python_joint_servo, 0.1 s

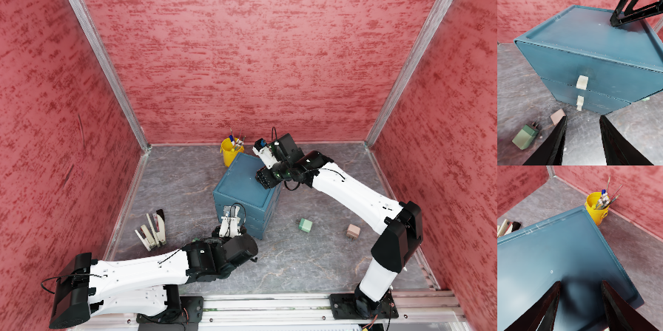R joints 40 100 95 -44 -1 0, 365 -3 235, 50 41 -76, 64 -77 1, 54. L joints -71 62 39 -29 -49 -47, 201 98 170, 84 -15 -52, -15 -99 6, 42. Camera -141 57 880, 65 -1 -76, -2 -100 0
right.servo_j([0.690, 1.750, 1.665, -0.773, -0.015, -0.002])
right.gripper.move(0.054)
left.servo_j([-1.248, 1.081, 0.685, -0.498, -0.849, -0.823])
left.gripper.move(0.042)

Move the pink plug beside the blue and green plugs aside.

right.servo_j([0.689, 1.780, 1.653, -0.828, -0.014, 0.006])
left.servo_j([-1.333, 1.300, 0.771, -0.857, -0.929, -1.355])
left.gripper.move(0.048)
